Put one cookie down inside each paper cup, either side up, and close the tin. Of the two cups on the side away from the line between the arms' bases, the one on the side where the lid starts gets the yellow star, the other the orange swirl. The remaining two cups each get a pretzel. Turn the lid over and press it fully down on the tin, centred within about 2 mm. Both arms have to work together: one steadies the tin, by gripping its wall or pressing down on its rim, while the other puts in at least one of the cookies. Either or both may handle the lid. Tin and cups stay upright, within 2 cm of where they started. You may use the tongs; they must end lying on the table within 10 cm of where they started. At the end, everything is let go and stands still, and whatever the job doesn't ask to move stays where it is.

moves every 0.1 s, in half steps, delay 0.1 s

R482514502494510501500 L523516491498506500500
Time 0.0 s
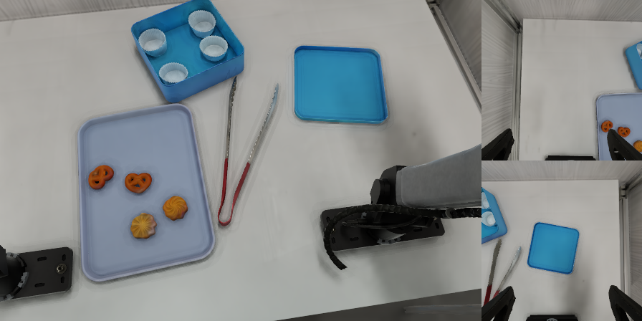C566 R563573353494589545599500514094 L388575329495590544599498516093

R465526506486518502500 L545530479498510500500
R432554512473536505500 L583554461496518500500
R411574518463554506500 L604560450498522502500
R397592516455572507500 L615564447500522502500
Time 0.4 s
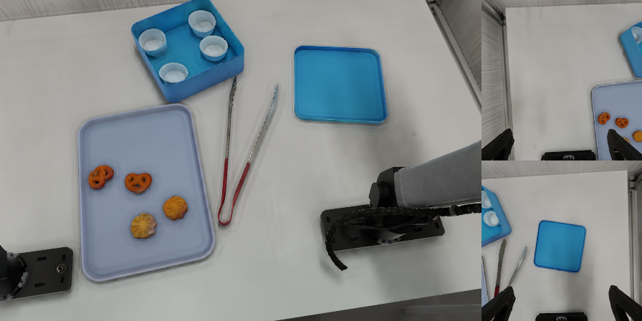C566 R552579355495593536600503506094 L401584324501592539600497504093

R395596516451584506500 L610568450500520502500
R393592516453592509492 L602568457500514500500
R389584518454594511492 L595566461500510500500
R384580515458592519477 L591562464500508500500
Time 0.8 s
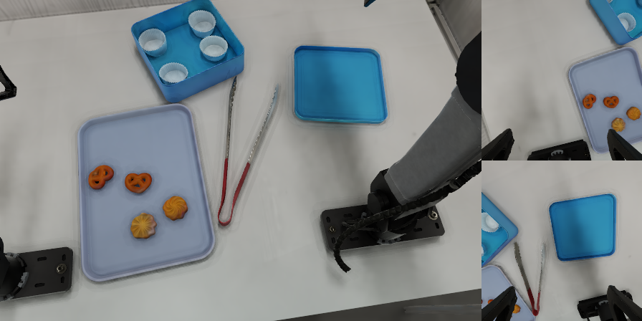C566 R533597359502600509595501470086 L421596314507594534599498485093

R376580512459592527481 L590560466500506500500
R368584511460590534469 L592564466500506500493
R357584516461588538478 L597566465500506500493
R359590516466578536474 L605572464500508500487
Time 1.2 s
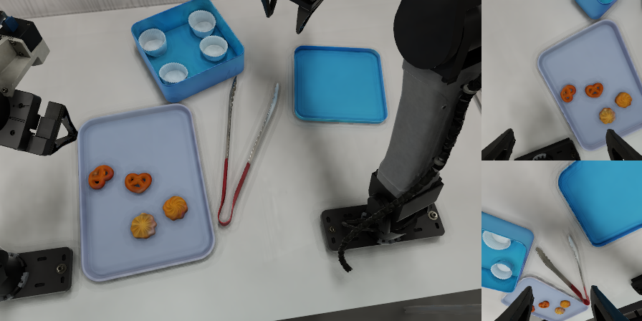C566 R515613362490599490575501433046 L438608305510595529595499470087

R364594513470570535485 L613578463500510500491
R395588504479550526491 L621580462500510498487
R422582495484534516500 L627582460500512498491
R452552499491520511500 L625584464500510496488
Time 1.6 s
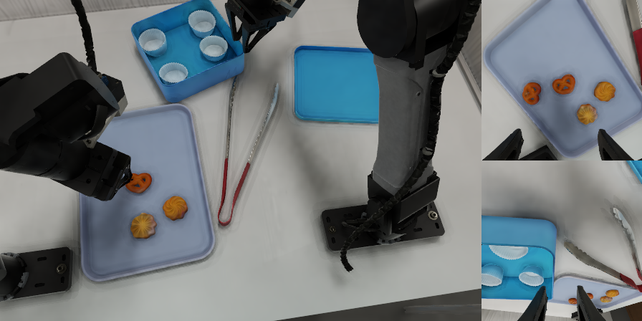C566 R500628363475595483554499416031 L457622296510597523590501456070

R470526501495512507500 L621590466501512494493
R484510500498506504500 L585586480503504492495
R491506495 L557580492505500493500
R493506489 L530546503505496493500
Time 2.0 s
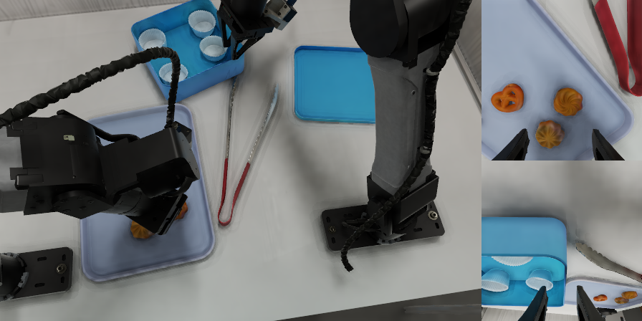C566 R497631365471595485550502413031 L471637289512597520586501449063

R495506487494500499500 L517520510505496493500
R495506487494500499500 L509502509505496494500
R499506490 L501500506
R501508492 L496502504
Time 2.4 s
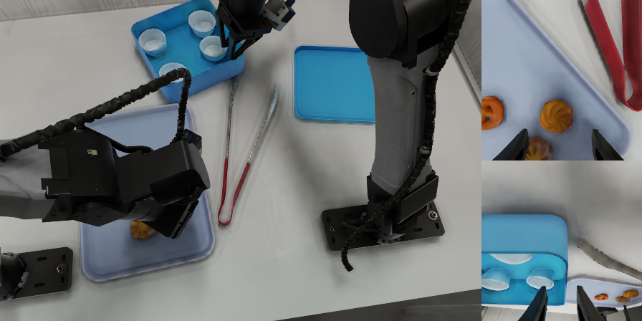C566 R496631364470594485550501413031 L474639290515596521586498449063

R503506492 L492502503
R503504494 L492502503
R502500496 L494502503
L496500502
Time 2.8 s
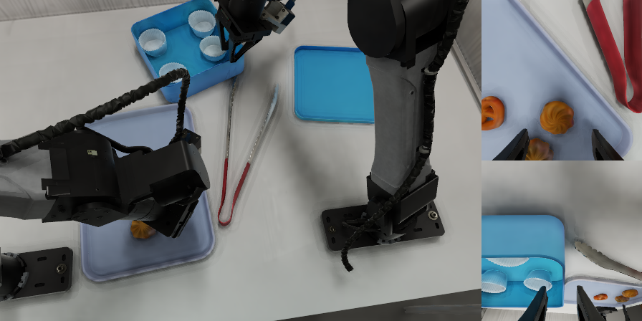C566 R496632363471594483550500413031 L474640290515596522587498450063

hold
hold
hold
hold
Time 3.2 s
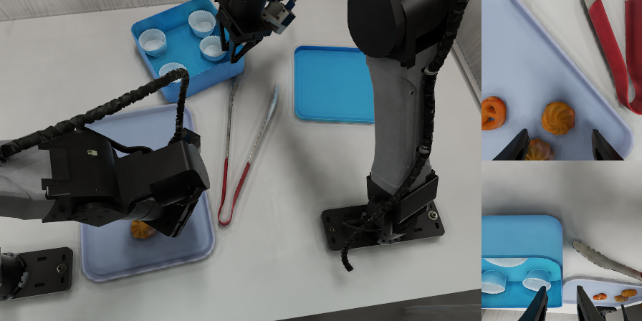C566 R497632363471594483550499413031 L474640290514596523587499451063

hold
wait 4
R494510497 L500514502
R489520493498498502500 L501526506502498498500
R487528492 L501534506
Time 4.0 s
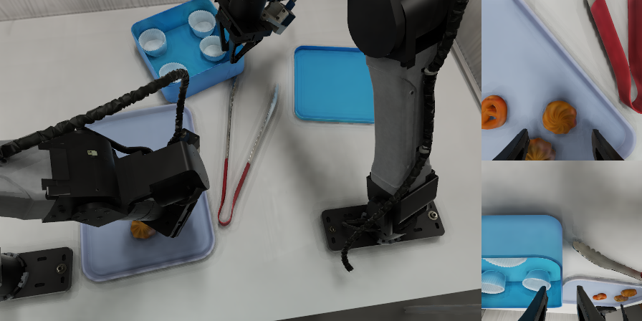C566 R496633362472594482550498414031 L473642290513597523587500451063

R486530496 L504536504
R490526501 L509528505
R490522503 L511522505
R491514505504502502490 L511514505
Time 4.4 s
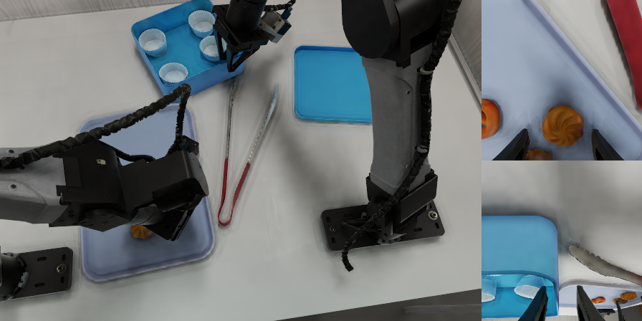C566 R495636361472594480551497414031 L472646290513597523587500451063

R493510505504502502490 L507508505
R493506505502502502494 L506506503
R495504506 L504506502
R495502506 L504506502
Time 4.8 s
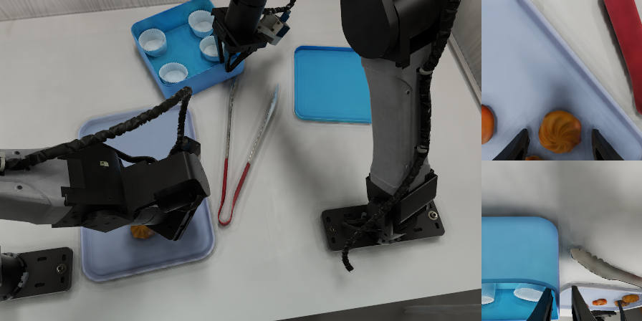C566 R495637361471594481551498414021 L473646290514596523587499451063

R495502506 L504504502
R497502506502502500490 L502504502500500500492
R498502504502502500490 L500502502500500500492
R498500502502500500494 L500502500
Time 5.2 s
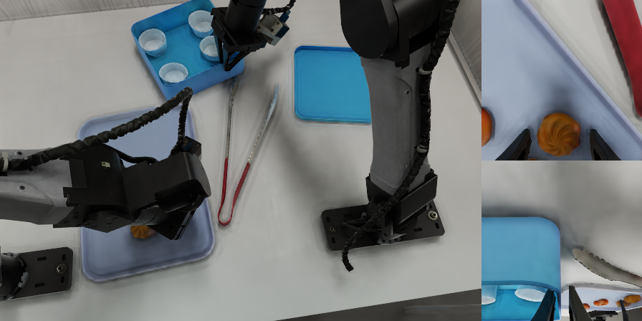C566 R494637361471594482550499413011 L474647291514596523587499451055

hold
hold
hold
R502500498500500500490 L500500500500500500460
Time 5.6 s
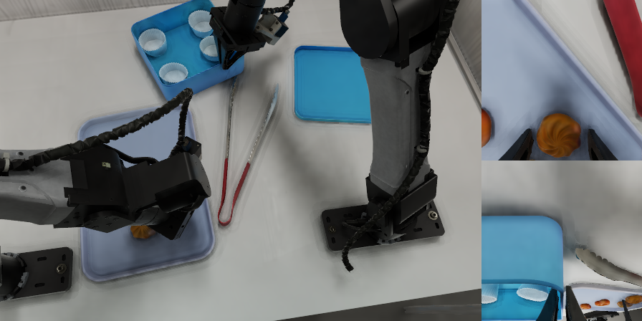C566 R494637362471594482550499413010 L474647291514596523587499451055

R502500498500500500490 L500500500500500500460
L500500500500500500461
L500500500500500500461
L500500500500500500461
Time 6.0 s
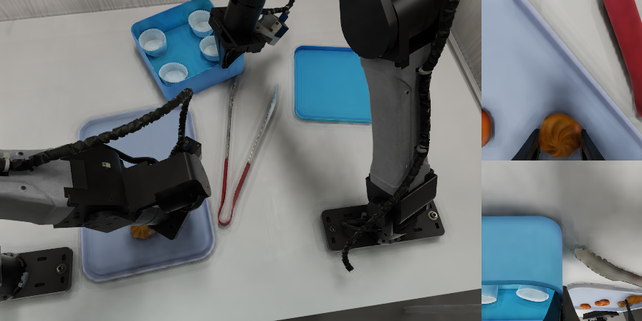C566 R494637362471594482550499413002 L474647291514596524587499451040

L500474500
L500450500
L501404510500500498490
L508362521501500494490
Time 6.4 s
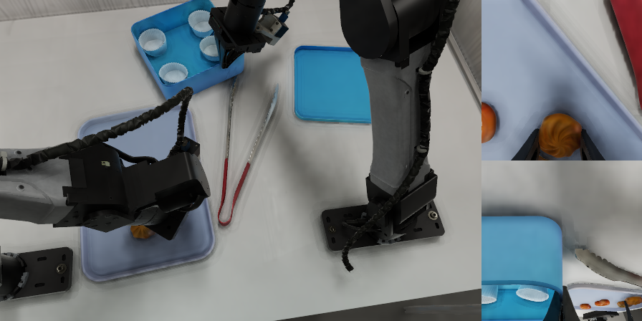C566 R494637362471594482550499413002 L473643291512597523587501451040

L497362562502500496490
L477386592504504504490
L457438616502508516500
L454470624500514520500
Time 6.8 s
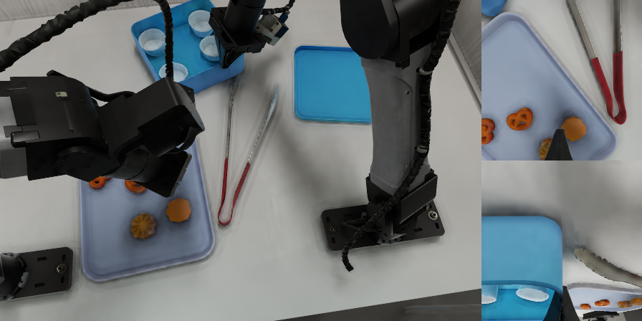C566 R494637362470594482550499413002 L472624307514595529590500457000

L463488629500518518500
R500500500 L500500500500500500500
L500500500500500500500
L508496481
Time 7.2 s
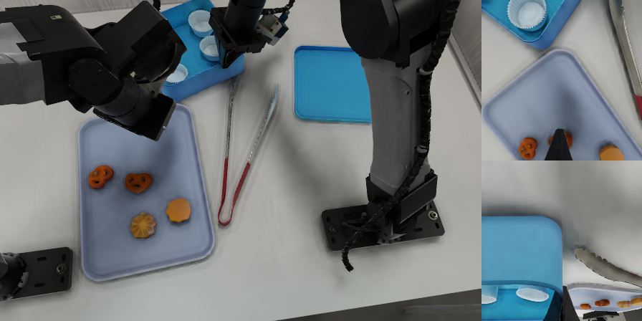C566 R494637362470594482550499413002 L468626316506596528589507456000

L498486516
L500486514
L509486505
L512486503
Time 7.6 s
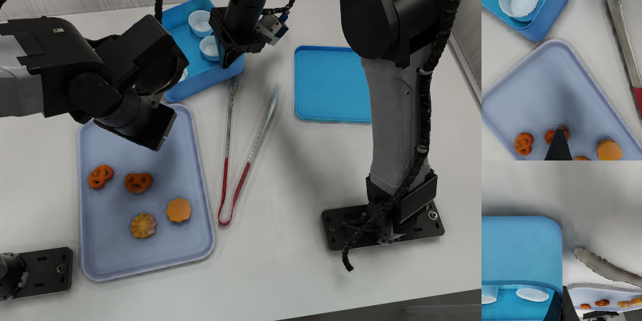C566 R494637362470594482550499413002 L466626318505596528591507459000

L512486503
L510488503
L508492501
L504496498
L502498496
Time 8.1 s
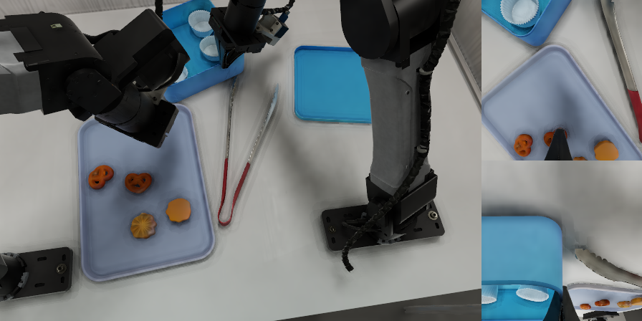C566 R494637362470594482550499413002 L467624319507595529591506459000

hold
hold
hold
hold
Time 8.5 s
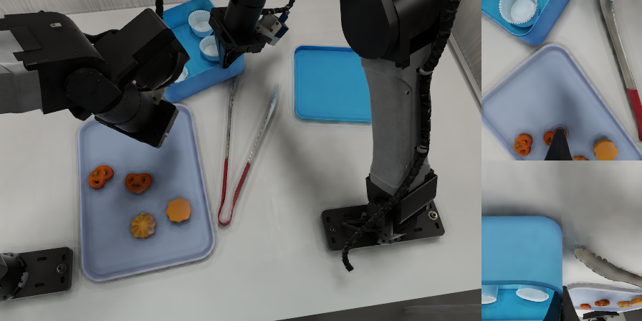C566 R494637362470594482550499413002 L467624318507596528591506458000

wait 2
L507494477500502498500
L515486453498504496500
L526490410497506494518
L532494379495504489518
L529536370493502489540
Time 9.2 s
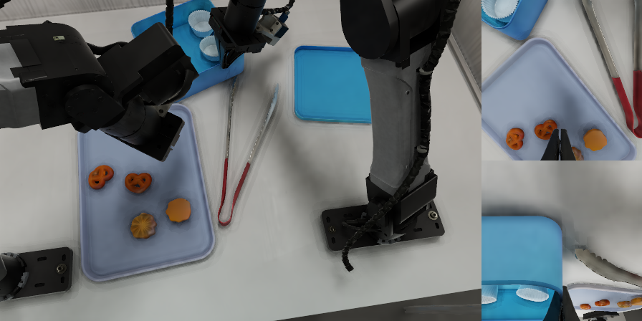C566 R494637362470594482550499413002 L473622307512595527587503451017

L520576379491498493539
L511594425493492495531
L510588463497488494513
L511558493499486492500
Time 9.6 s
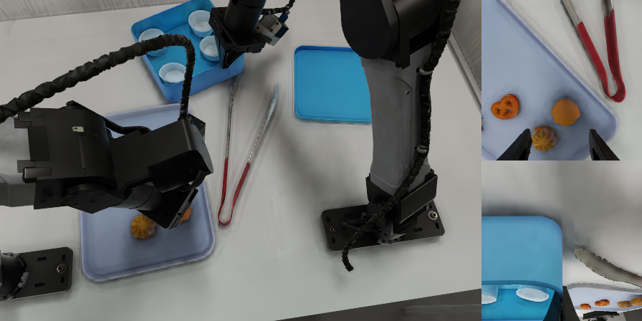C566 R494637362470594482550499413002 L475633291513597522585500448061

L510534501501490492500
L508514503501492492500
L502510502500494496500
L494512499
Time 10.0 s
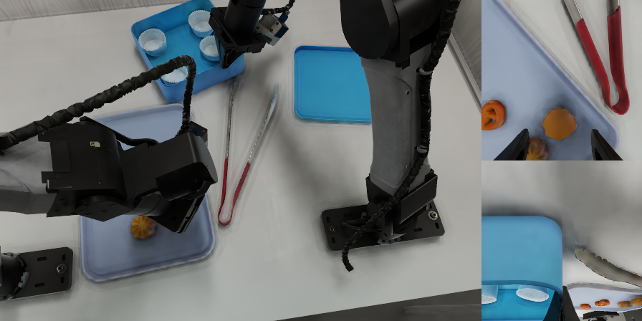C566 R494637362470594482550499413002 L477636291516596523587497450061

L490514499
L490512497
L494508499
hold
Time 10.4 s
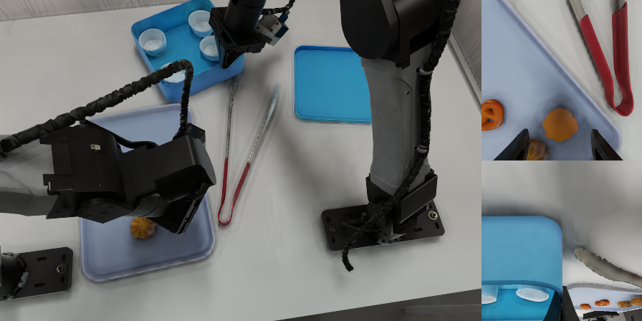C566 R494637362470594482550499413002 L476637291516596523588497452061

hold
hold
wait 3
L495518493502500502500
L491536487502502504500
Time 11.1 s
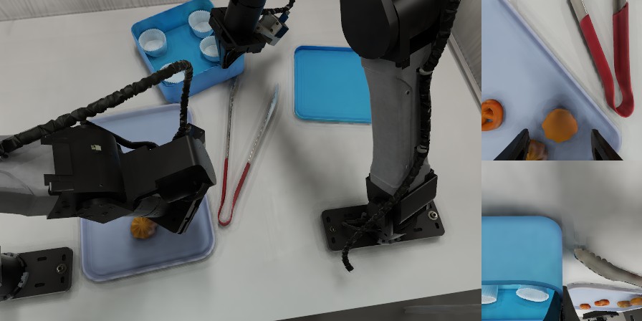C566 R494637361471594482550499413002 L476638291516596523588497452061

L491546489
L498544496
L507528505
L511518505504498496500
